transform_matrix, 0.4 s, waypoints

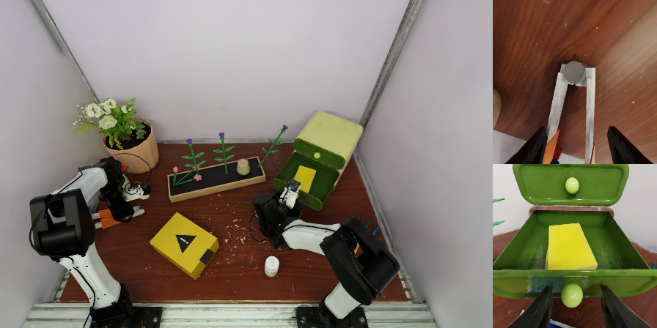R 357 -227 126, 77 -55 -31, -57 -82 3, 50. L 337 404 50, -3 9 -100, -81 -59 -3, 64. Camera -113 -69 877, 64 2 -77, 0 -100 -2
right matrix: 0.269 -0.573 0.774 0.357 -0.154 -0.819 -0.553 -0.227 0.951 0.029 -0.309 0.126; gripper: 0.050
left matrix: 0.591 -0.806 -0.030 0.337 -0.801 -0.591 0.093 0.404 -0.093 -0.031 -0.995 0.050; gripper: 0.064

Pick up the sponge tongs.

right matrix: 0.461 -0.514 0.723 0.342 -0.192 -0.854 -0.484 -0.185 0.866 0.085 -0.492 0.146
left matrix: 0.589 -0.806 -0.066 0.331 -0.802 -0.592 0.077 0.404 -0.101 0.008 -0.995 0.039
